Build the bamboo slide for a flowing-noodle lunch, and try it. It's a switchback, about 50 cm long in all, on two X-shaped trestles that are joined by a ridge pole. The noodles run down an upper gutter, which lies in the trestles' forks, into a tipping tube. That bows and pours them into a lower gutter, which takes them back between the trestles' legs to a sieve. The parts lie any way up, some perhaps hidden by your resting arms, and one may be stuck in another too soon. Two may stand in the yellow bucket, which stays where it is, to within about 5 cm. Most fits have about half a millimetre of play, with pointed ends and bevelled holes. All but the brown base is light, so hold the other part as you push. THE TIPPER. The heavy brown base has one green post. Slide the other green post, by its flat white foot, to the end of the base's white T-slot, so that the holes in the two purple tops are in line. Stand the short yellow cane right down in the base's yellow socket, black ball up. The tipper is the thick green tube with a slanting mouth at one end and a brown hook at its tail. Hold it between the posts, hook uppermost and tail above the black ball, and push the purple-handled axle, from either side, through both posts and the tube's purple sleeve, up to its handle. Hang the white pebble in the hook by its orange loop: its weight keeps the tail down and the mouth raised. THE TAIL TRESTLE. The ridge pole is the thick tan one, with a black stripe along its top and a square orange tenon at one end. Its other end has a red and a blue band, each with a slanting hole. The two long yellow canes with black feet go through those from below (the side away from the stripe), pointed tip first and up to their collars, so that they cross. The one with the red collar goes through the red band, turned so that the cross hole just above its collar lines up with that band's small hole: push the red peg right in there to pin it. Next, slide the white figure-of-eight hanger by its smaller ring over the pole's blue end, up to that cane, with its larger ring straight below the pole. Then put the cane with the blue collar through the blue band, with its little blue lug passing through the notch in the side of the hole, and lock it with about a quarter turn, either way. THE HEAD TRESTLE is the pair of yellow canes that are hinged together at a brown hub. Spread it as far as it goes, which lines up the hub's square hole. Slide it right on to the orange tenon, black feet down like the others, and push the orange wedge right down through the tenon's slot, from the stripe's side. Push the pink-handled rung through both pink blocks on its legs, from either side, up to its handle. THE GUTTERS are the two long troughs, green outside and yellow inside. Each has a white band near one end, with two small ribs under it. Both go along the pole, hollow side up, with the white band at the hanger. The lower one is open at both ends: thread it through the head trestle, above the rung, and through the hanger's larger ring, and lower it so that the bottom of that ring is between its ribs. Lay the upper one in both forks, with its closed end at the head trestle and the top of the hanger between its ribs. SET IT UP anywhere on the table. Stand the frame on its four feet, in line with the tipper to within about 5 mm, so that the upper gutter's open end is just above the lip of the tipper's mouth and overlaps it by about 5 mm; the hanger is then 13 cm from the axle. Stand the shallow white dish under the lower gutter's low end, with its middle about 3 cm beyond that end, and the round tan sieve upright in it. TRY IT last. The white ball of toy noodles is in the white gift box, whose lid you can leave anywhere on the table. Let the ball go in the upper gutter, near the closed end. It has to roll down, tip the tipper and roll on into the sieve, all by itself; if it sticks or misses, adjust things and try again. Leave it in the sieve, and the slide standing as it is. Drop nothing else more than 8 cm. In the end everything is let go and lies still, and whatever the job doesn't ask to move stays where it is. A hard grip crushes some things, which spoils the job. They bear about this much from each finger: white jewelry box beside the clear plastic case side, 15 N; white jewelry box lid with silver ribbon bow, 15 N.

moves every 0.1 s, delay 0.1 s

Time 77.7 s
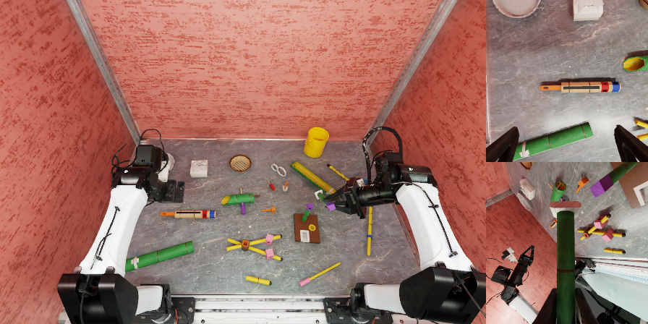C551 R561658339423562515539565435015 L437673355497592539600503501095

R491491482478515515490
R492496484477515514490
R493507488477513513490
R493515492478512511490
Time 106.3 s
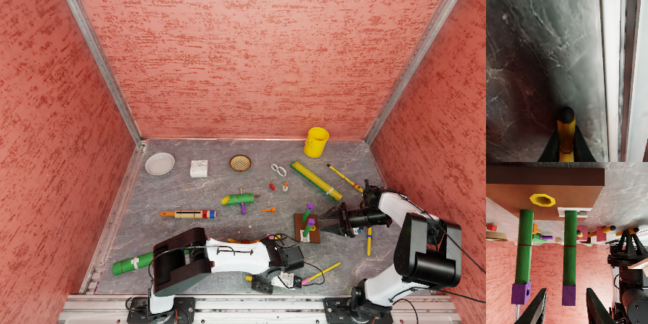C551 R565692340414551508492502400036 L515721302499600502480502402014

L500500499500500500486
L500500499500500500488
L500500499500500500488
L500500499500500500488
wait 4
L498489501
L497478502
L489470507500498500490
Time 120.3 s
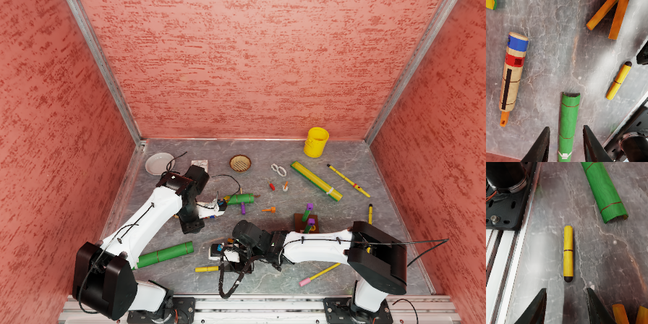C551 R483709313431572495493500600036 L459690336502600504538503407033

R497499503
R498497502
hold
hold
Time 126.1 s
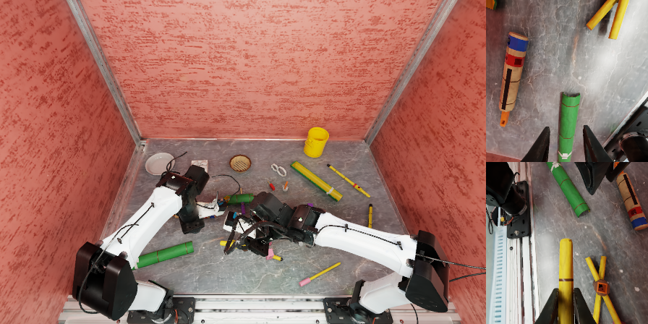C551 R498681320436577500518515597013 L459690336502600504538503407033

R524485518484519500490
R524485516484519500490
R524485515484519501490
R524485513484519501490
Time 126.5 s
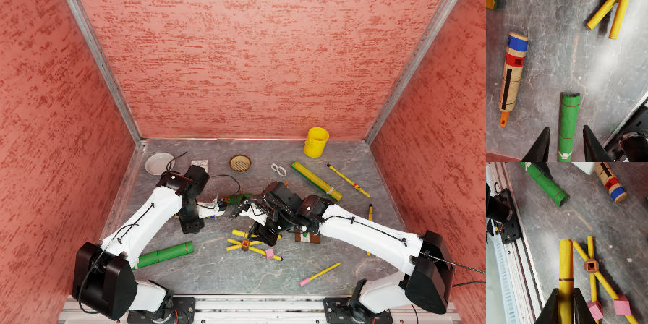C551 R507682326439579501540529587013 L459690336502600504538503407033

R524485512484519501490
R524486511484519501490
R524486510485519501490
R524485509485519501490
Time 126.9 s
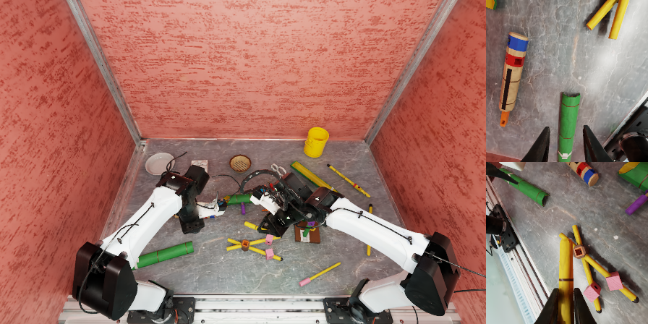C551 R515682331441581501558541571013 L459690336502600504538503407033

R524484508485519502490
R523484507485519502490
R523485506485519502490
R523485504485519503490
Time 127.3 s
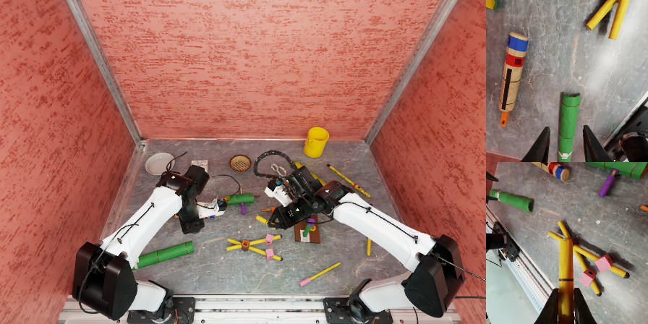C551 R525681335443582501573550547013 L459690336502600504538503407033

R523485504485520503490
R523484503485520503490
R523485501484519503490
R522486500484519503490
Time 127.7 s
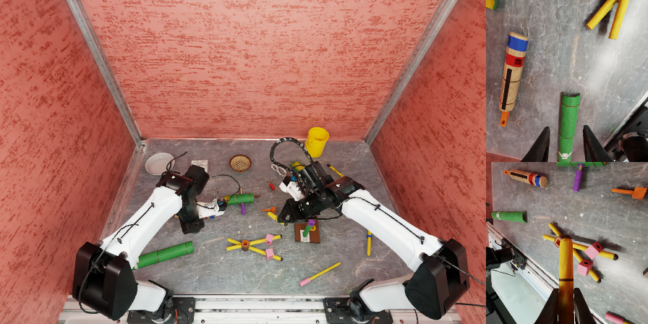C551 R533680337443582501580556522013 L459690336502600504538503407033

R522485500484519503490
R521484499485519504490
R521483498485519504490
R513484497490514504490
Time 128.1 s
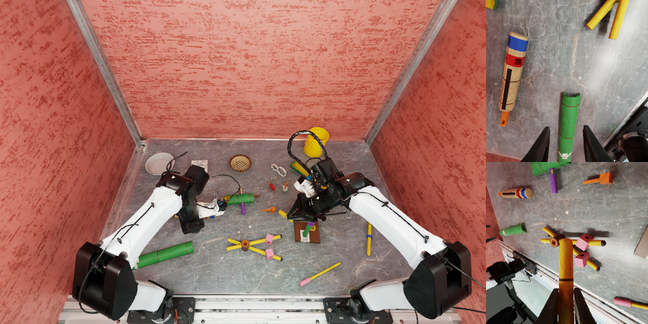C551 R540679338442581501581558498013 L459690336502600504538503407033

R511485496491512503490
R510486496491511503490
R512486497491511503490
R509486497494509503490
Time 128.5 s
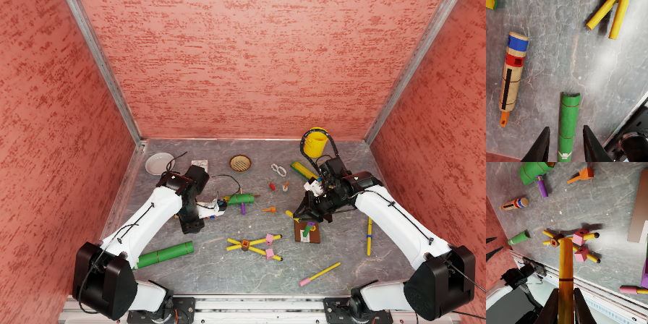C551 R544678338441581500579558480013 L459690336502600504538503407033

R506486496495508503490
R506486496495507503490
R508487496494508503490
R509488497494508503490
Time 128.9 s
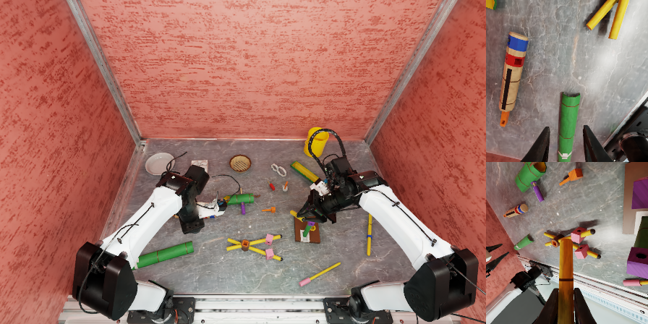C551 R547677338440580501576557468013 L459690336502600504538503407033

R506488497495507503490
R503488497497504503490
R500488496499502502490
R499488497
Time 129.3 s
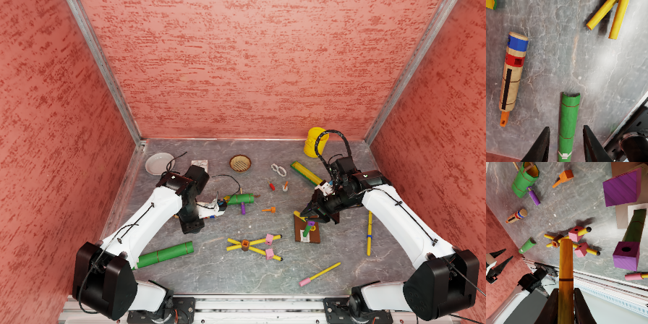C551 R549677338440580500574556461013 L459690336502600504538503407033

R499488497
R499488498
R499490498
R500494498
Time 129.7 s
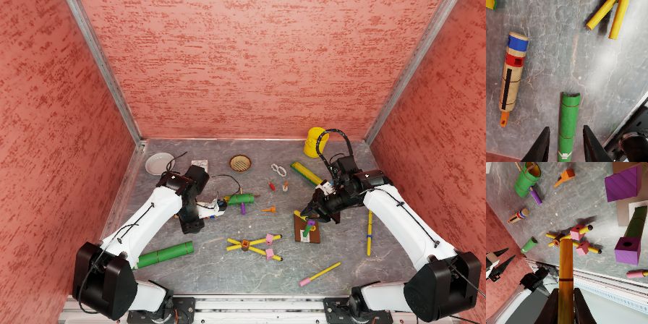C551 R548675337439579501573556461013 L459690336502600504538503407033

R500498498
hold
hold
hold
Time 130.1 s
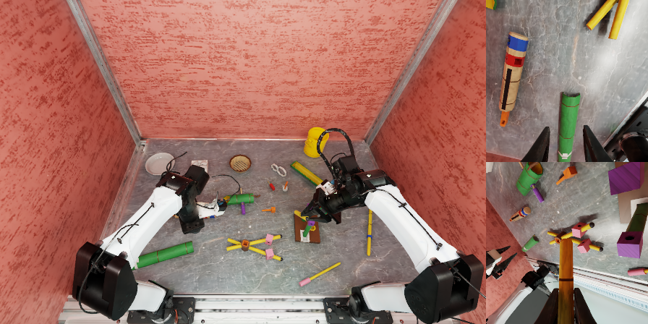C551 R548674337439579501572557461013 L459690336502600504538503407033

hold
R505500501497504501490
R510499501494509502490
R512498500492511502490
R511498498491511502490
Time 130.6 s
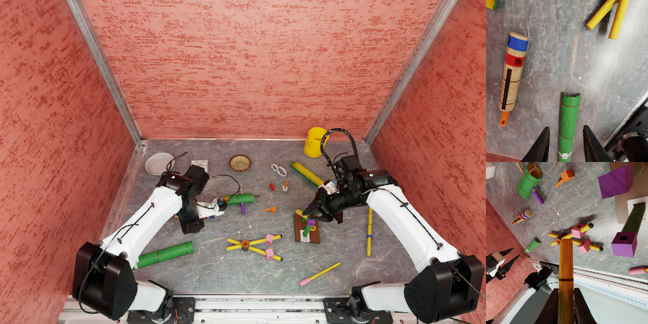C551 R550674337438578502570556456013 L459690336502600504538503407033

R508498497491510502490
R508498497492510502490
R508497497492509502490
R508497496492509502490
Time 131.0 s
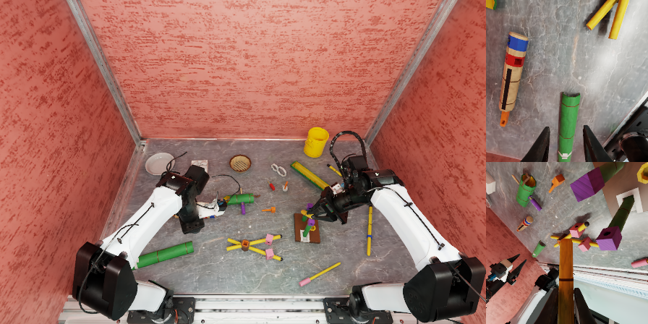C551 R553673337437577503563554444013 L459690336502600504538503407033

R508497496492509502490
R507497496492509502490
R507497496492509502490
R508497496492510502490
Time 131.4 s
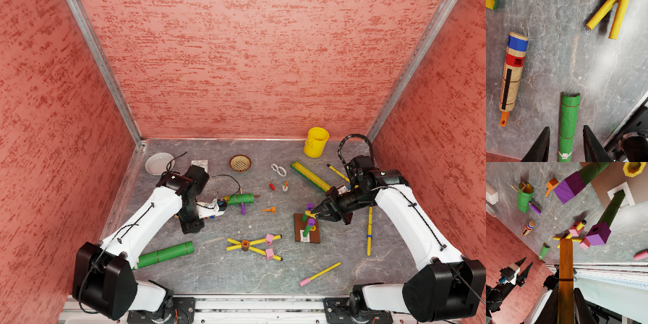C551 R556672337436576503557551435013 L459690336502600504538503407033

R508497496492510503490
R508497496491510503490
R507497495491510503490
R507497495491510503490
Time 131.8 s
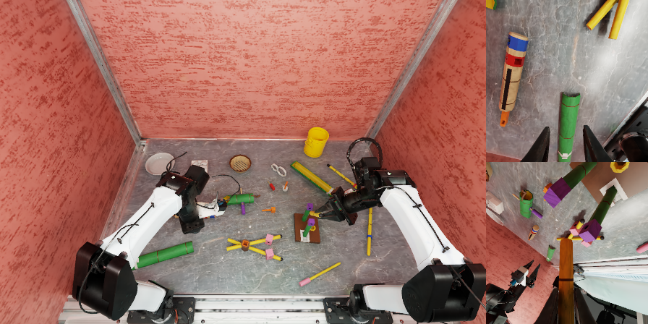C551 R559671337434575505548547426013 L459690336502600504538503407033

R507497495490511503490
R508496495490511503490
R508496494490511503490
R508496494489512504490
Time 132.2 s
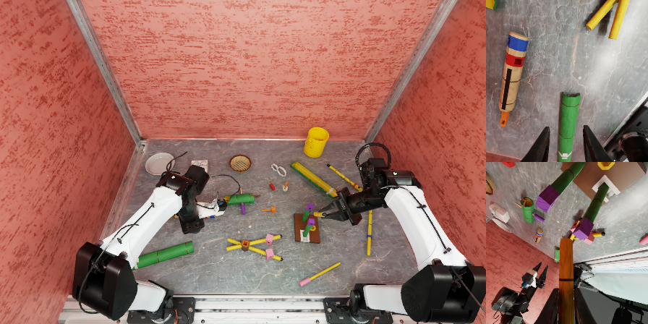C551 R561670337433574507539543418013 L459690336502600504538503407033

R508496493489512504490
R508496493488513504490
R509495493487514505490
R509494493487515506490
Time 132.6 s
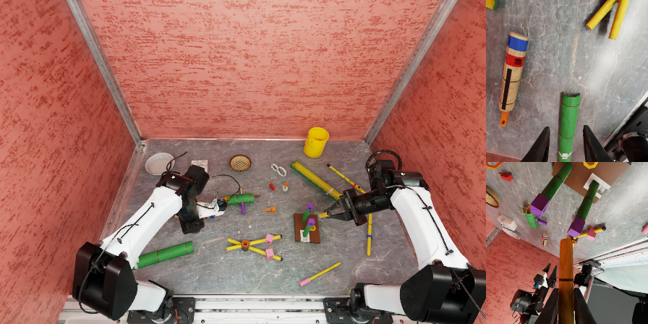C551 R564669336432572509526536410013 L459690336502600504538503407033

R510494493486517506490
R509495492485517507490
R508501496484517507490
R507507500483515507490
